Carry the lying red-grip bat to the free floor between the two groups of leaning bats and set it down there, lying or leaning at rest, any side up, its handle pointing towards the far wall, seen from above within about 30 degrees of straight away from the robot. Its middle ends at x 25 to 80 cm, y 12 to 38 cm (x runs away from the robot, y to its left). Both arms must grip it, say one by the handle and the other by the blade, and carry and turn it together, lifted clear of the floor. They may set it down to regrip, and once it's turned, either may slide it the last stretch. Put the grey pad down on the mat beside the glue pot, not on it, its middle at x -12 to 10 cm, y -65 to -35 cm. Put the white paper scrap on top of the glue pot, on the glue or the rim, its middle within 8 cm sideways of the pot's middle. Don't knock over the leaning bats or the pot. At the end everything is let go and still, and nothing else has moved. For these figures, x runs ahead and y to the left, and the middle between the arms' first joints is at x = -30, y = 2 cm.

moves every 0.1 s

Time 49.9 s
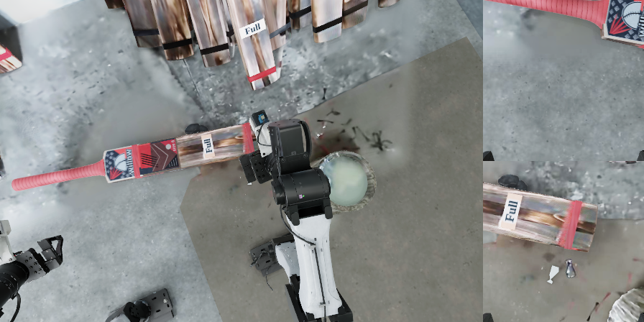C580 R515661285479588542591502541095 L381664229484590541592499538095

R498503500501499500500 L501503502502498499500
R496505500503497499500 L502505504503497498500
R490514499507493498500 L506513509507492496494
R483519498512488497500 L509516513512489495494
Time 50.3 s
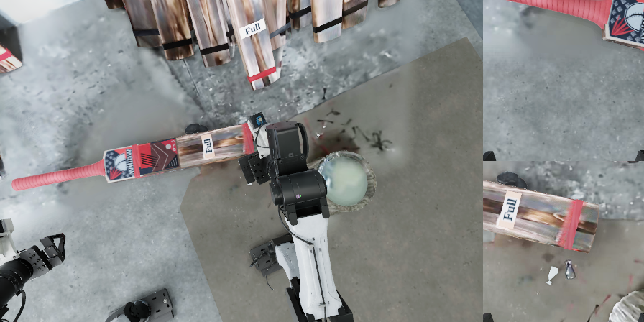C580 R514665285479588543590501543095 L381668230485590541591496542091

R477523499517484496493 L512518518517485494491
R475521504521482496493 L511516522520483493494
R473521508523481496493 L510514527522481492492
R472520511524481496500 L508514529523480492495
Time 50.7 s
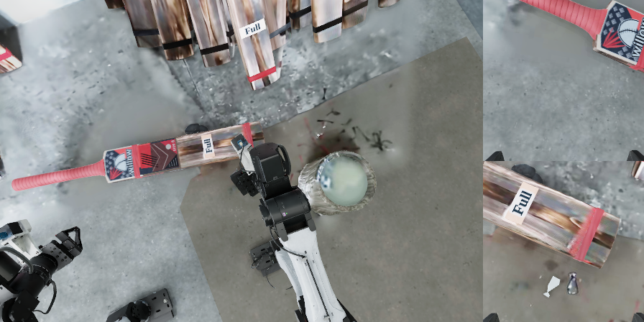C580 R506677282474583550580490559086 L386678233484585550583484553081

R471519511525481496494 L508514530523479492493
R471518511526481497500 L506513530524479492495
R471517511526481497494 L504511529524478493493
R471515511526481497500 L502510529524477493495
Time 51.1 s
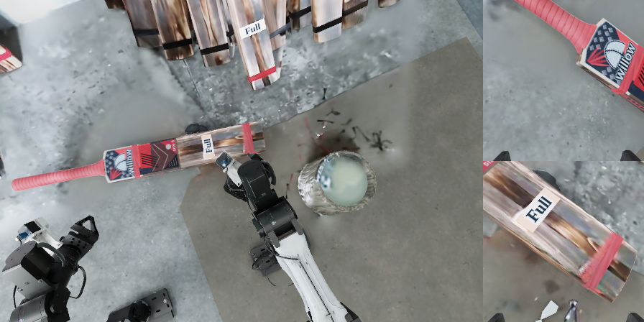C580 R500687281467575557567476570080 L391687239483578560572469562073

R470514511526481498495 L502509529524477493494
R469513510526480498500 L501509528525476493500
R470512509526480498495 L500509527525476493495
R469510508527480498500 L500507527525476493500
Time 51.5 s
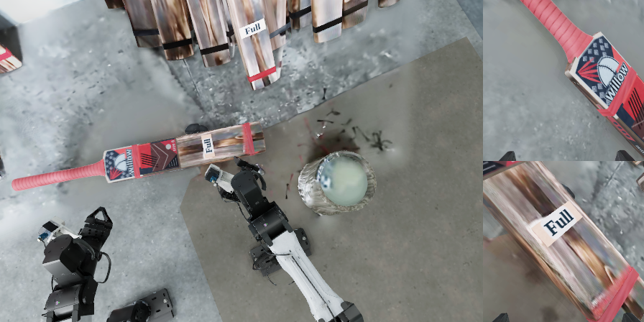C580 R491699281457565563548458577073 L396697246476569568556452568066

R469509507527480499500 L500505527526476493500
R469509507527480499500 L500506528526475493500
R470509507526480499495 L499510526525475492500
R468507505526479500495 L499509526525475492500
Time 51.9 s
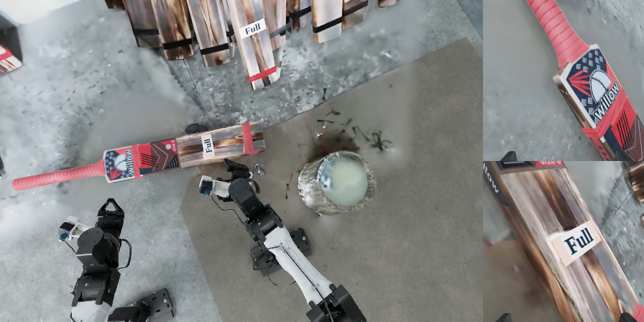C580 R485709282449556565531441575069 L399706253467559574539437568065

R468504503526477501500 L498507525526475492500
R467502502527476501500 L500506524527475492500
R468499501527476501500 L500506522527475492500
R469497500527476502500 L500505521527475492500
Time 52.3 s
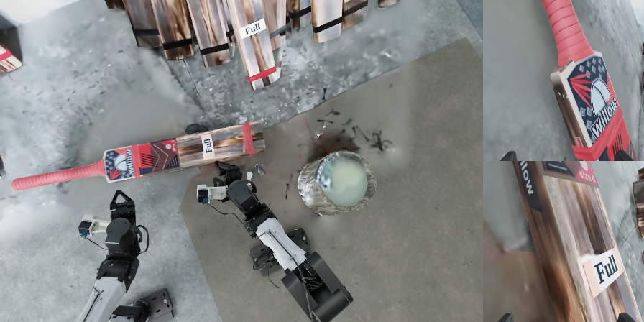C580 R479719282439549563512428568068 L403714260456549575522425562065

R470494499527476502500 L499504520527476492500
R473491498525478503500 L499503517525478492500
R479486499522483504500 L497497512521482494500
R483485498519485504500 L497493512520484495500
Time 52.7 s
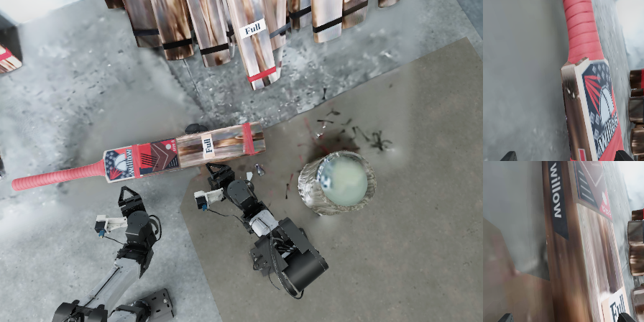C580 R472722282429540558499417556068 L404721264446540574507415552065

R485488497516486504500 L498492512518486496500
R488493496513488502500 L500496512515487496500
R491496496511490502500 L500499508512489497500
R492495497510491502500 L499498506510490497500
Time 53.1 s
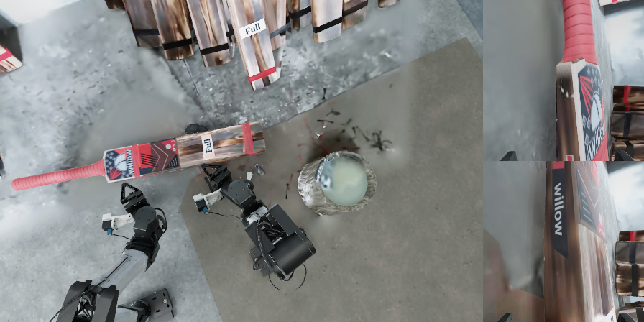C580 R469722282423534554494412547068 L405721267440534573500409542065

R493496497509491502500 L499499505509491498500
R493498497508492501500 L499501505508492498500
R492498497508492501500 L500503505507492498500
R493497497507493501500 L499502503506493499500
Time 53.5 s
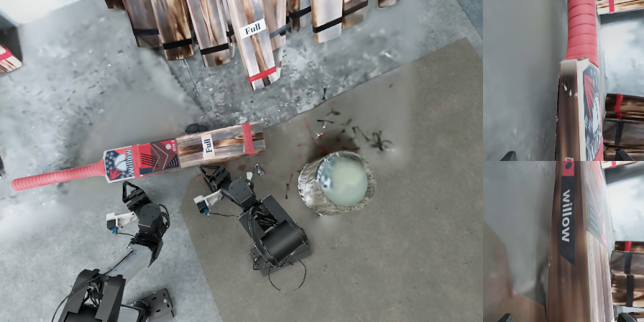C580 R468723282420532552491409541068 L406723269437531571495407536065

R494495498505494502500 L499500502505495499500
R496494498504496502500 L498498500503496500500
R497495499503497502500 L498498499502497500500
R497497498502497501500 L498499499501497501500
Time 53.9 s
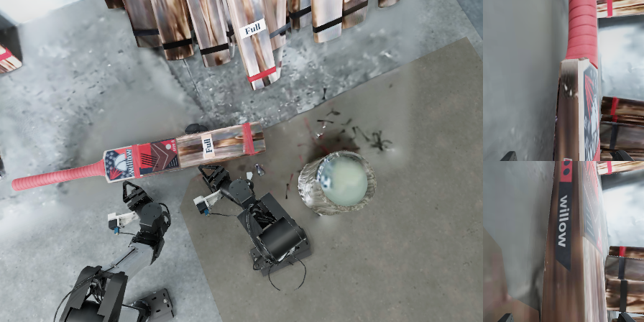C580 R467722282419529551491408538068 L406723269436529571493406533065

R498498498501497501500
R498499498
hold
hold
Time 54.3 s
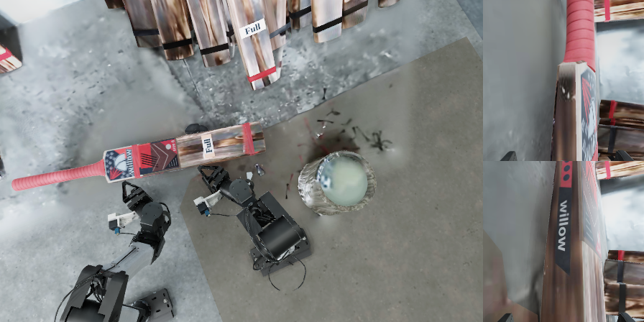C580 R467722281418528549490408537068 L405722269434528570494406532065

hold
hold
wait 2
R500505503 L499505504
R499510505498501499500 L497510508
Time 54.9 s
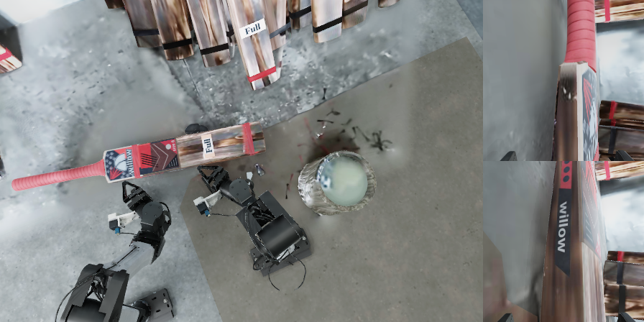C580 R467723281418528549490408537068 L405723270434528569494406532065

R498511508 L494512511501501501500
R498509509 L493510513
R498505511 L492504515503501501500
R497504511 L493502516502502501500
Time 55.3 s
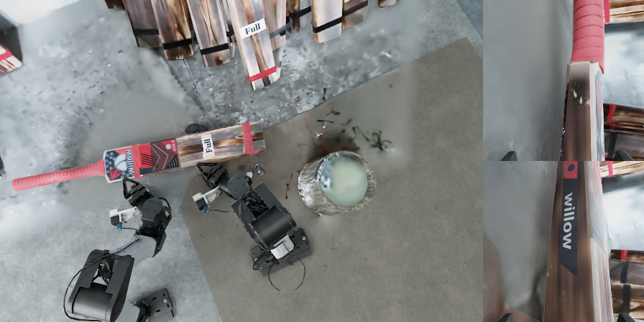C580 R465725284418529549491408538068 L404726273433526569494405529065

R498504510 L494502514501503501500
R498504509499500499500 L494503512500503501500
R499505508 L494503512499503501500
R499507507498499498500 L494504512499503501500
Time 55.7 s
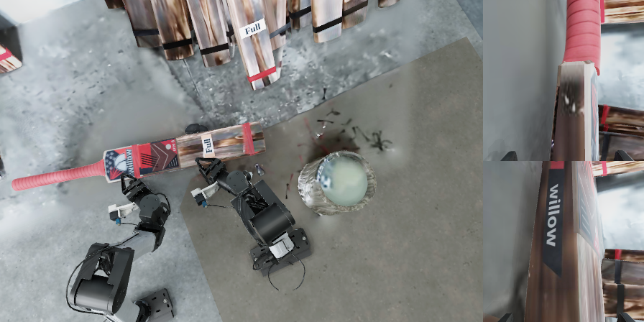C580 R464724288418526550492407535068 L402725277432523570494403525065

R499509506497499498500 L494504512499503501500
R499509506496500498500 L494504512499503501500
R498509506496500498500 L495504512499503501500
R498509507496500498500 L495505512499503502500
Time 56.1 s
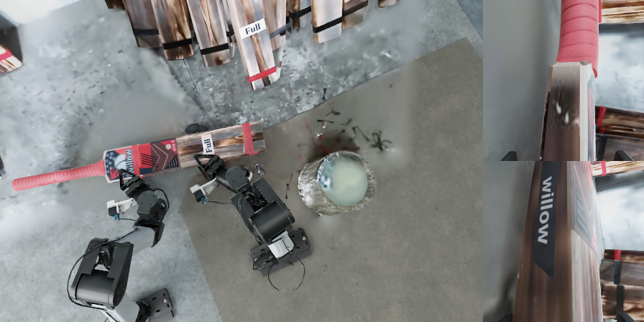C580 R463723292417526550492407535068 L400725281432521571494403522064

R499508508497500498500 L494503513500503502500
R499507508497500498500 L494502513500503502500
R500505504497500498500 L495501509499503501500
R500504502 L498500505498503501500
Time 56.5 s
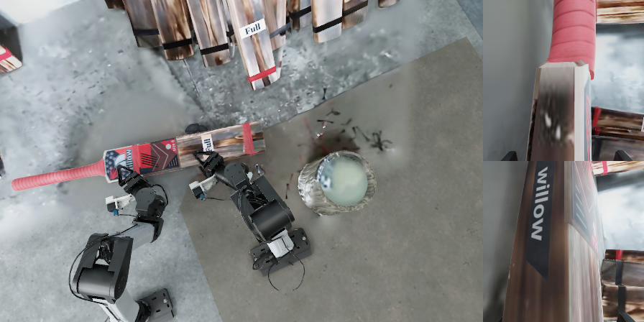C580 R462724294417526550492407536068 L399725284432518571494402520064

R501506501 L499501503498503501492
R501508501 L499501503498503501492
R501508500498500499492 L500501502498503501483
R501508500498500499492 L499501502498503501483
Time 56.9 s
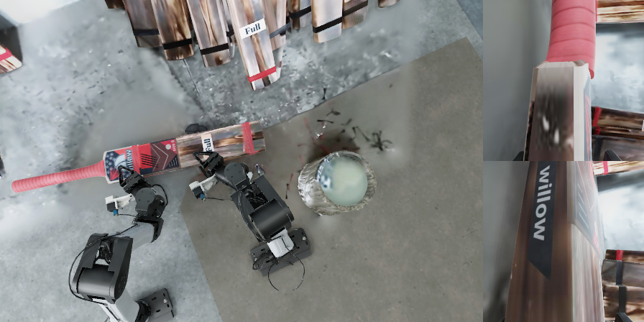C580 R462725294417527549491407536063 L399725284432518571495402520047

R501506500498501499495 L499501502498503501483
R501504501 L499501502499502500483
R501504501 L499501501499502500483
R501504501 L500500500500501500483
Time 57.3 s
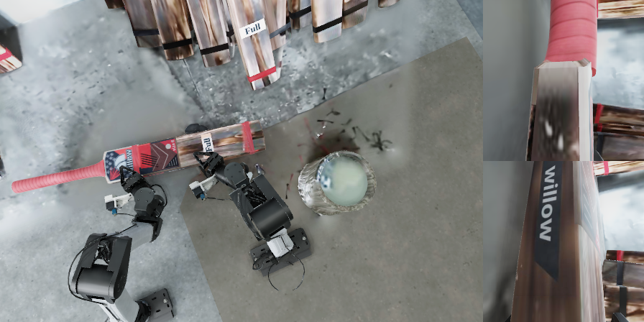C580 R462725294417527549491407536061 L398725285434519572496402522031

R502504500 L500499500500500500492
R502504500 L500499499500500500492
R501503500498501499492 L500500499500500500492
R501503500498501499492
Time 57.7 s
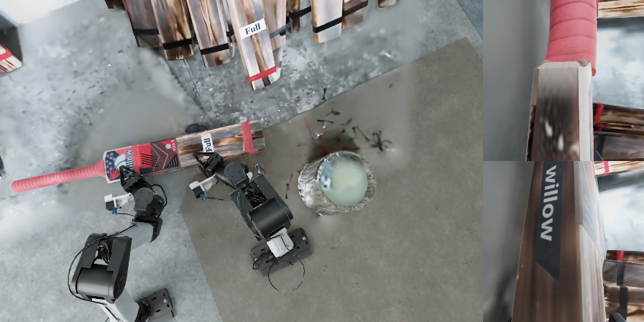C580 R462725294417527549491407536055 L398725285434519573496402522031

R501504500498501499483
R501502500499501499483
R501499501500501500483
R501499501500500500492
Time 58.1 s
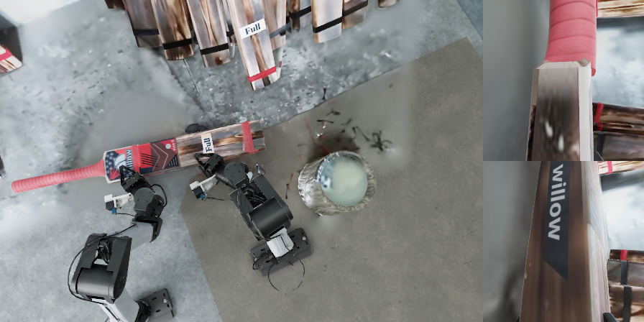C580 R462726294417528549490408537048 L398725285434519573496402522031

R500499501500500500492
R500493501500500500492 L499494499
R500487501 L499488499
R499478502 L498478500
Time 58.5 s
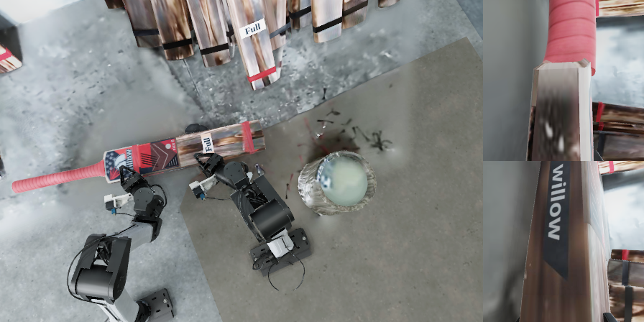C580 R462726294418529549490408538048 L398725285434519573496403522031

R498469503 L497468501
R496460505503500501490 L495460504
R493453508507500502490 L492452506506498500490
R490449511511499503490 L489448508509497500490
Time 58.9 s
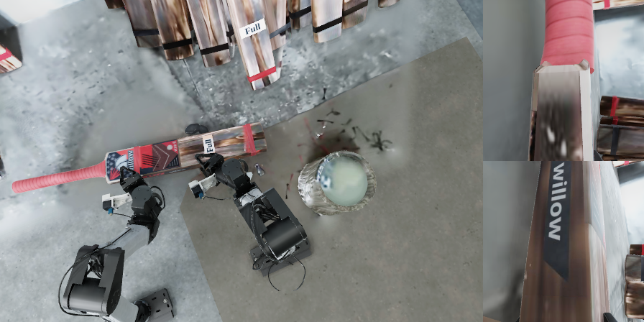C580 R463724292420539545487415551048 L399724284437528573497406534031

R488444514515499505490 L487443510512495500490
R489447515517499505490 L487445511515494500490
R491450515519499506490 L489448511516494500490
R492452515520499506490 L490451511517494501490
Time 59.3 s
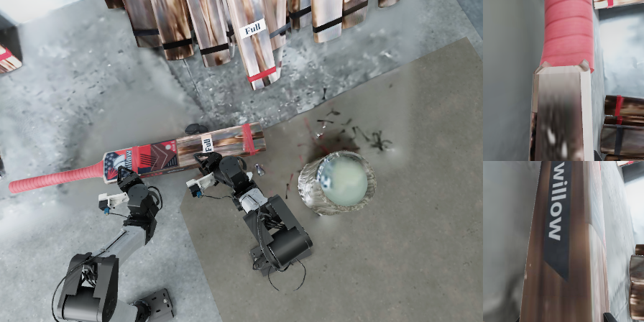C580 R462723292420542544486417554048 L399722284438531572496407537030

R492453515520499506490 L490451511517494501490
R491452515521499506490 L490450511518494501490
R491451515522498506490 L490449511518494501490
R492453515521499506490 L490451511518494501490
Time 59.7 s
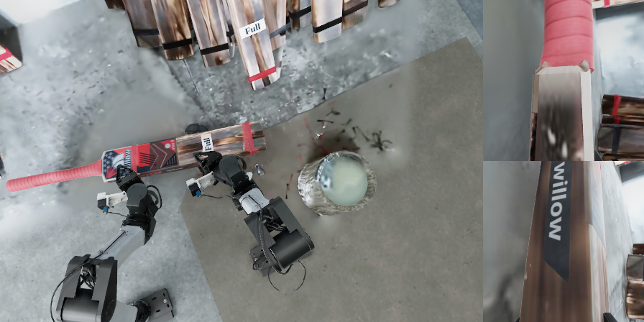C580 R462720293420540545488416552048 L398719285438529573498407535030

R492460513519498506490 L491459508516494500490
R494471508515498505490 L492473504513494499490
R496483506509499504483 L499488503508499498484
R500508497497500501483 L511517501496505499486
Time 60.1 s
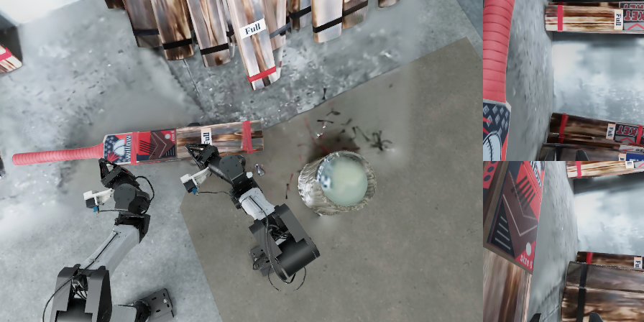C580 R459702298417519552494404526028 L393700288430510571495401509011

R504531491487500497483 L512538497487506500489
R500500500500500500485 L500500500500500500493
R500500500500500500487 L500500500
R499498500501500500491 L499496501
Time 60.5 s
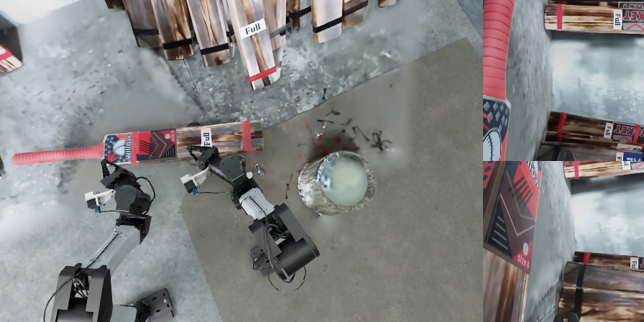C580 R459702298417518553494403525002 L393700287430509571494400508000

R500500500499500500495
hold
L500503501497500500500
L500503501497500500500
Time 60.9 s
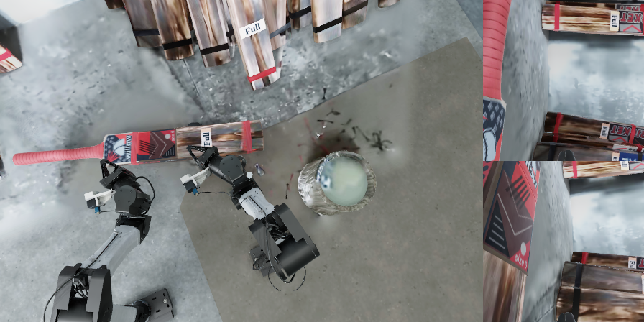C580 R459702298417518553494403524000 L393699287430509571494400506000

R502504493498500500540 L504507495495502500540
R504507488497501499540 L508510489494503500540
R510513477495503499540 L514516479491505500540
R512514470494503499527 L519520472489506500523
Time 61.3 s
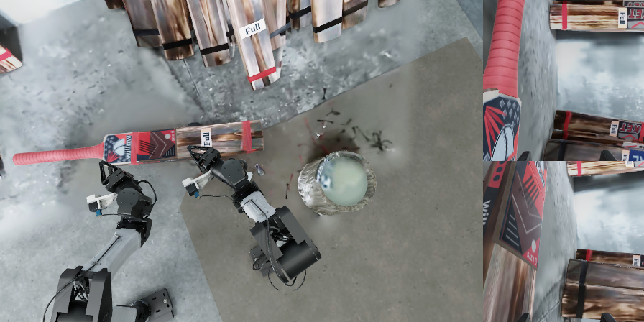C580 R461704296418520554493404526047 L395702285431512571494401511046

R510513470495503500519 L518519474490506500515
R507514479494504500506 L514520484490507500500
R505517487494505501500 L509522493490506500500
R504518491493506500500 L507523498489507500500
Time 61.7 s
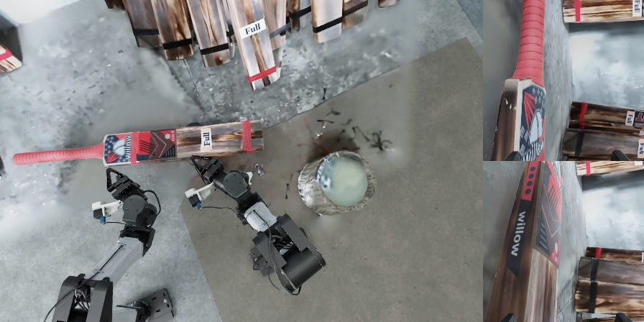C580 R463708288420523555493405530065 L399708279435519574495402521061

R504518492493505500500 L507522499490507499500
R503517494493504500500 L506520499491506500500
R502516497494504500500 L505520500491506500500
R501515499494503500500 L504519502492505500500
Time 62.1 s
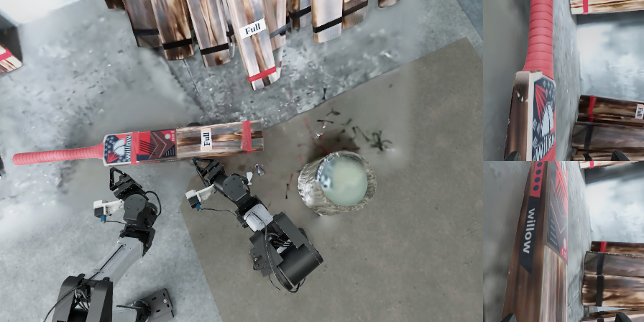C580 R464711287422525557494406533065 L401710280438523575496403526061

R500515499494502499500 L504520503491505500500
R499515500494502499500 L503520504491505500500
R498514500495502499500 L502519506492505500500
R498513500495502500500 L500516506493504500500
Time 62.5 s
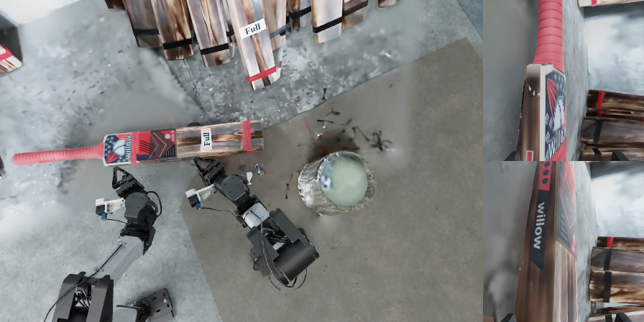C580 R464714287424528558494407536065 L401713281441527576496405530061

R497508500496501500500 L500514504494503501500
R498504500 L500512502495502501500
R497503499 L500510501496502501500
R498504499 L500509501496502501500
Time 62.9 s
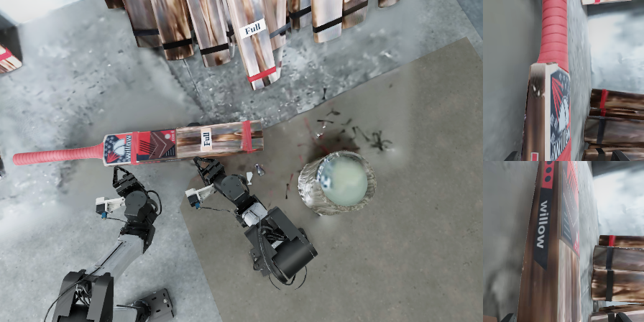C580 R464715287424528559494407537065 L401714281441528576496405531061

R498504499 L500509501496502501500
R498504499 L500508501496502501500
R498504499 L500507500496502501500
R499504499 L500505500
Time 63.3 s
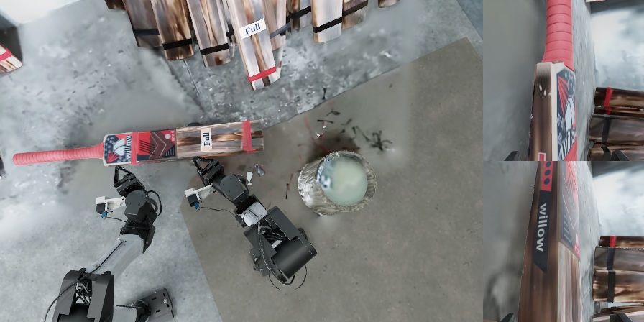C580 R464715287424528558495408538065 L401716281442530576497406534061

R500504499 L500503500
R501503499
R501503499
R501502499
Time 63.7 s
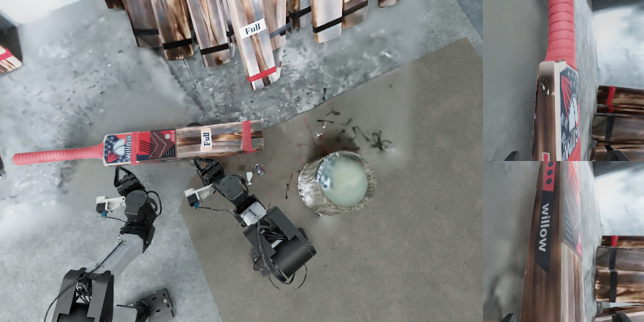C580 R464715287424529558494408539065 L401717281443530576498406535061

hold
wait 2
R500508500 L499510501
R500514500 L499521502
R500519501 L498525506502500500500
